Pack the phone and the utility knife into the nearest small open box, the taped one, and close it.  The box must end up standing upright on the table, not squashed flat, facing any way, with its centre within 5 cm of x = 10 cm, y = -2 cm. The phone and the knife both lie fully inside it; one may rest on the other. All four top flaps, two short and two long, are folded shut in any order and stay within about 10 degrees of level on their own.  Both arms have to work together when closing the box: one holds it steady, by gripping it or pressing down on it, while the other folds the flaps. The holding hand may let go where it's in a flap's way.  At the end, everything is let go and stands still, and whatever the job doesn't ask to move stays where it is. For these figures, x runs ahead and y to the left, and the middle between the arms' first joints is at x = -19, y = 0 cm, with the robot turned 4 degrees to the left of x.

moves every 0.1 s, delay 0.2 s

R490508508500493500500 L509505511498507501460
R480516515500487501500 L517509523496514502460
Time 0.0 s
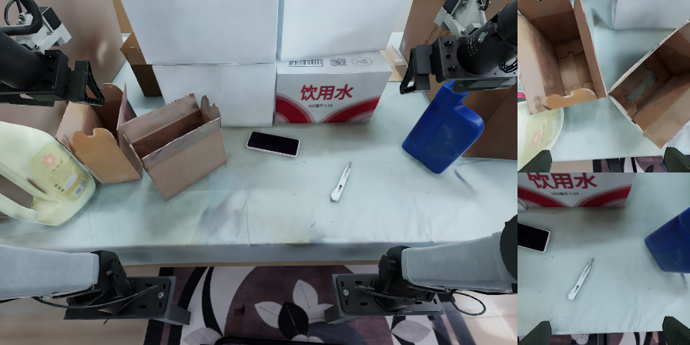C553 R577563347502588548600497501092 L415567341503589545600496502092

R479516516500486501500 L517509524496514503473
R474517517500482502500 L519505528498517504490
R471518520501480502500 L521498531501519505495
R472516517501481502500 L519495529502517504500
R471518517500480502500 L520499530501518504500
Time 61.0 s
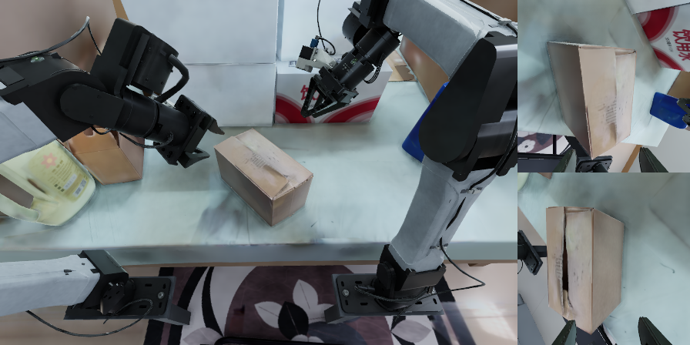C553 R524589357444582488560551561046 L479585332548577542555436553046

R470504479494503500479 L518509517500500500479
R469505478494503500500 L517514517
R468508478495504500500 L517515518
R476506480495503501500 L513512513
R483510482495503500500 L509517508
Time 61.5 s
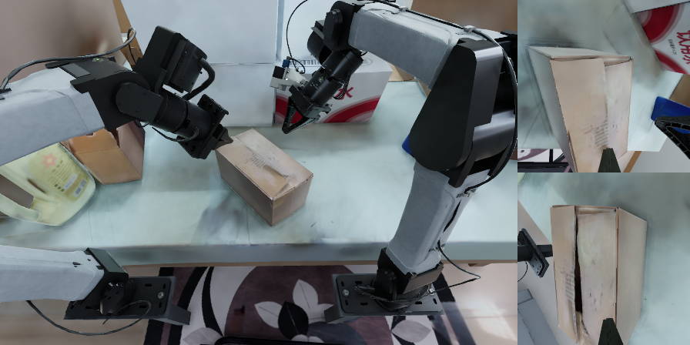C553 R511596352445582482561554559000 L486590340548577542556436553000

R489514487497504501500 L507520506
R491520487498503501500 L505527503
R494519486498502501500 L500537497496499503500
R497512488 L497538493495500503500
R498509488 L497535493496500503500
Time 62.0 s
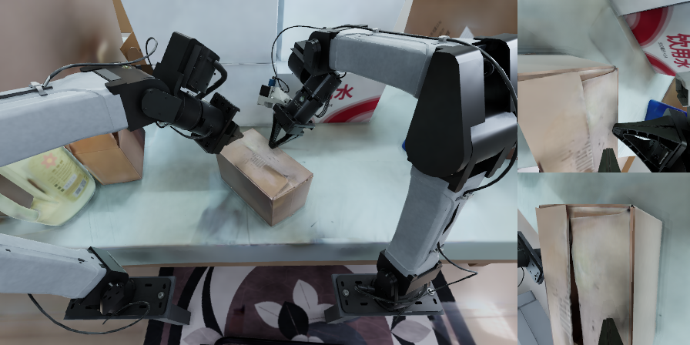C553 R505605349445581480562555556000 L490593346551574545554432551000

R499509488497500499500 L497532493496500503500
R499509488496500499500 L497531492496500503500
R500509488496500499500 L496527492496500503500
R500509488496500498500 L496526492496500503500
R500509489496500498500 L497525492496500503500
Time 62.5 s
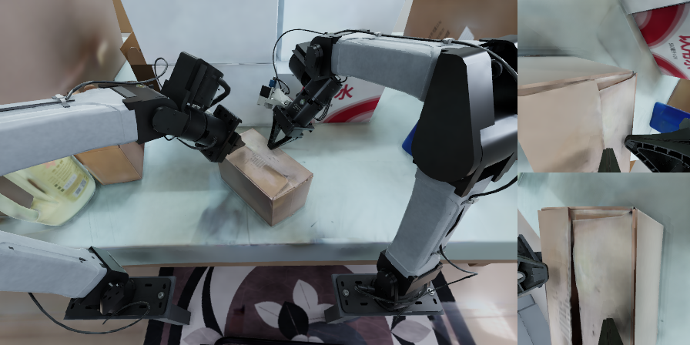C553 R504605349443580482561556556000 L491600346550574545554433551000

R500509489497500498500 L496527492496500503500
R500509489497500498500 L496528492496500503500
R500509490497500498500 L496527492496500503500
R500509490496500497500 L496524492495500503500
R501509490496500497500 L496521491495500503500
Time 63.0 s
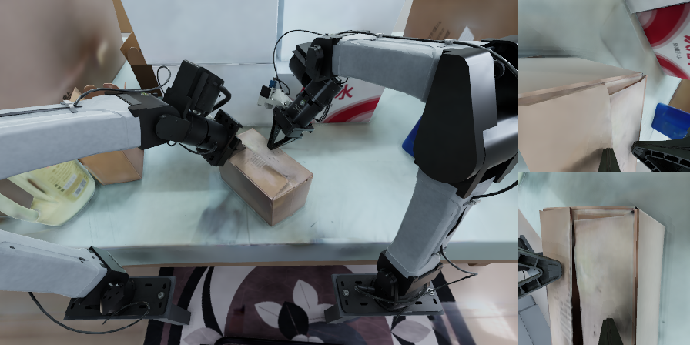C553 R504605349443580483561556556000 L491603346551574545554432551000

R501509490496500497500 L496520492496500503500
R500509490496500497500 L496519492496500503500
R500509490496500497500 L496519491496500503500
R501509490496500497500 L496519491496500503500
R501509490497499497500 L497515493497500502500
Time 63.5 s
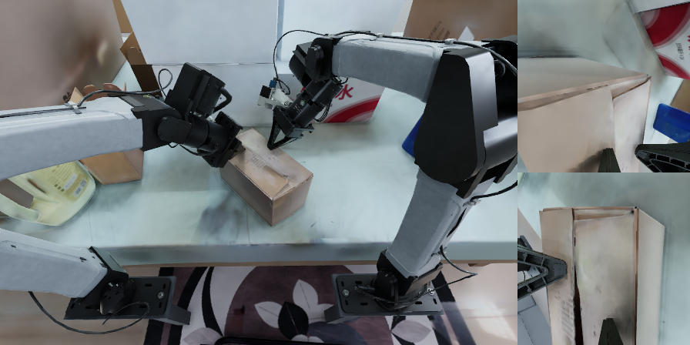C553 R504605349443580483561556556000 L491604346550574544554433551000

R500509490497499498500 L496515493496500503500
R501508491497499497500 L496515493496500503500
R501509491497500497500 L496515493496500503500
R501508492497500497500 L496515493496500503500
R506485495497499497500 L494500491495499503500
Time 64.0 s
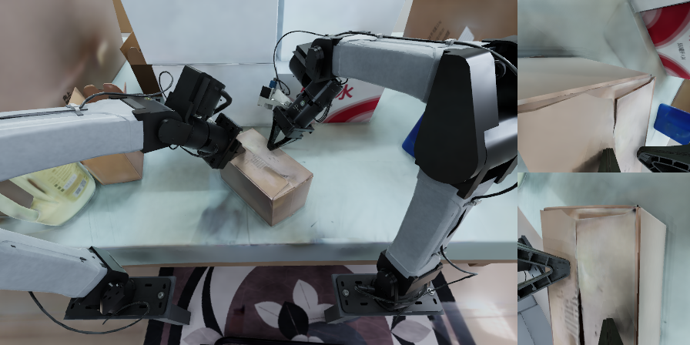C553 R504605348442580482561557556000 L491605346550574544554433551000

R511462498497499497500 L491485490495499504500
R506463508 L492479491495499503500
R500473518509499503500 L496475497
R501489512506500502500 L500472502
R502493510505500502500 L502470504504500497500
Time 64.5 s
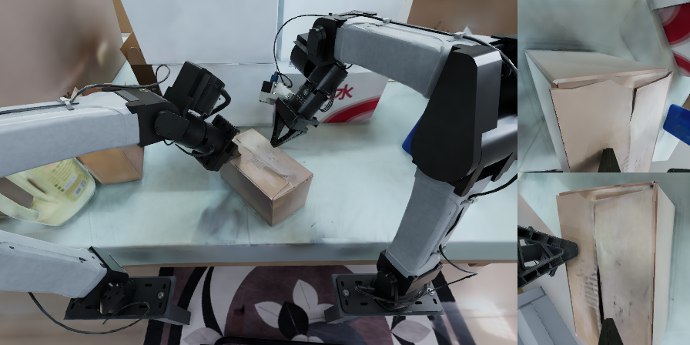C553 R506598345446581476563558552000 L488605342546580538557441557000

R502493510504500502500 L503467506505500496500
R502493510504500502500 L504464508506500496500
R501493509504500501500 L504462509506500495500
R500496504 L504462509507500495500
R500498502 L504466509507500495500
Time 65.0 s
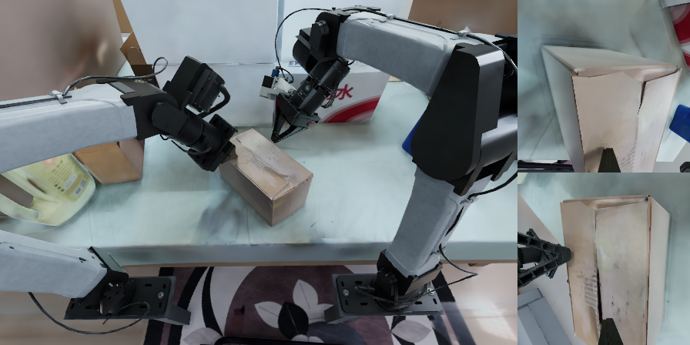C553 R506596347445581478562557554000 L486603340543583535559445559000

L504469509507500495500
L504471508507500495500
L504471508507500495500
L504471508506500495500
L503475507506500496500
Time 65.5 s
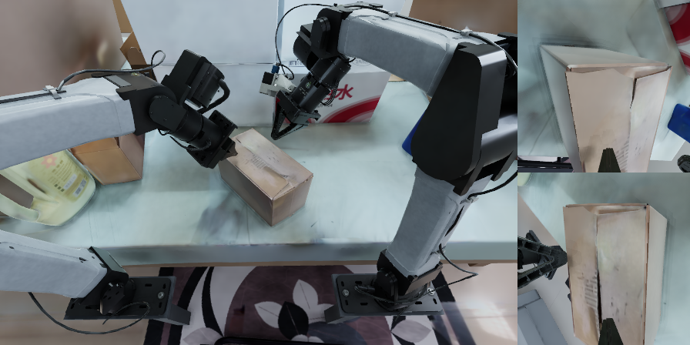C553 R506595348445581479561556555000 L486601340543583535559444559000

L501484504504500497500
L500493501
hold
hold
hold
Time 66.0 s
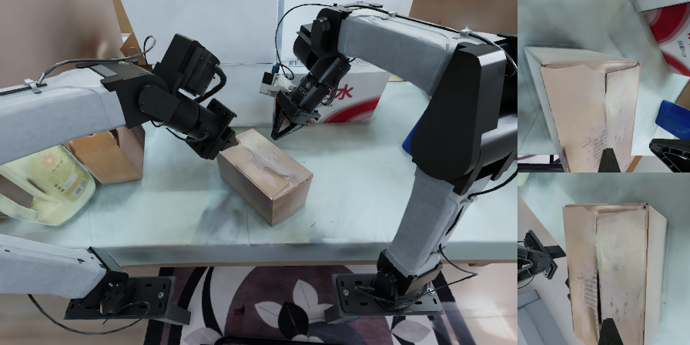C553 R506596348445581479562556555000 L488594342546579539557439556000

R510495503502501501540 L492493490500500500540
R521490506503501501540 L484487479500500500540
R521489507504500501540 L485485479501500499540
R521485508507498502540 L484486477501500499540
R523484508508497502540 L481493473498500501540
R518486505507497501523 L483498477497500502524
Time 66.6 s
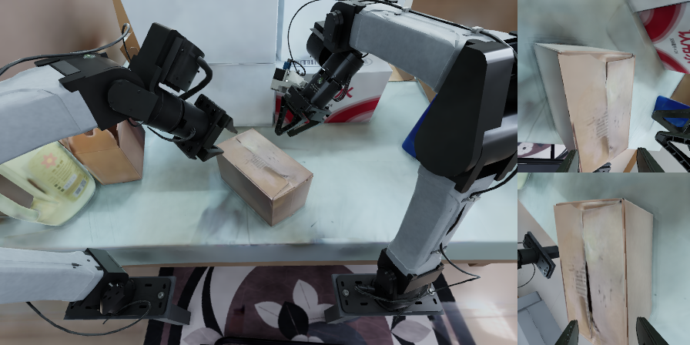C553 R513594350444581481563556553059 L484588337548578541556437554058

R519486506508498501508 L484497479498500501509
R518487505507498501500 L485499480
R517486504507497501500 L485498480
R514488504507498501500 L489498484
R512490503506498501500 L495502491
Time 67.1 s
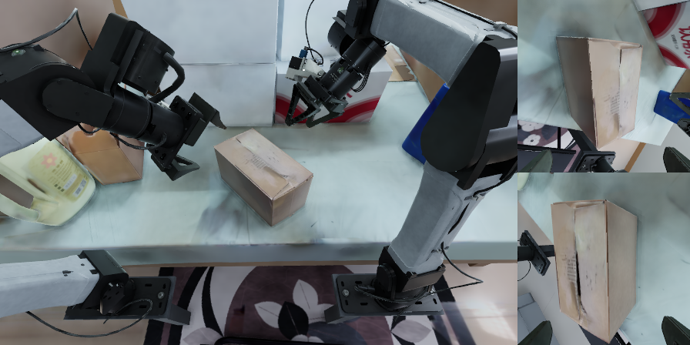C553 R521590353444581485563554557091 L476582327547578540556438555091

R511491502505498501500 L499505497
R510490502505498501500 L500507499
R508492502504498501500 L499507499
R507493501503498501500 L499507499
R507494502503499501500 L500507499
